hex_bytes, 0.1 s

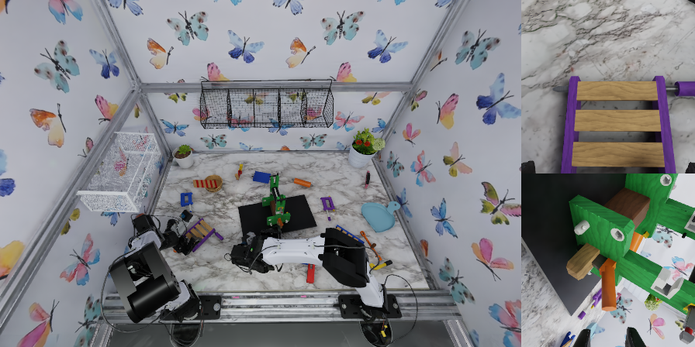R 64 788 356, 33 48 81, -14 -82 55, 24. L -279 832 367, 45 71 55, 77 0 -63, 94. Camera 881, 0 78 63, 100 0 0

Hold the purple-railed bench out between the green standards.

800800800800800800BFC7F8806800800800800013
